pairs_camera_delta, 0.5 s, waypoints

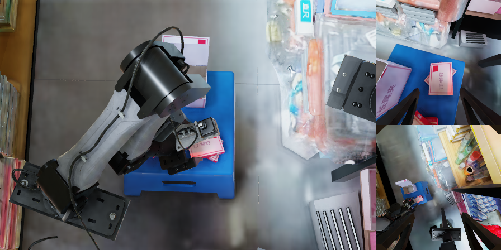R 259 -47 707, 15 -21 97, 94 34 -7, 92. L 10 37 1144, 60 2 80, 26 94 -21, 78. Camera 1459, 1 -23 -97

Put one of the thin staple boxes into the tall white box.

R: position x=+0 y=+0 z=+0 | L: position x=+14 y=-1 z=+21 rotation rx=+0.9 ry=+2.5 rz=+0.7
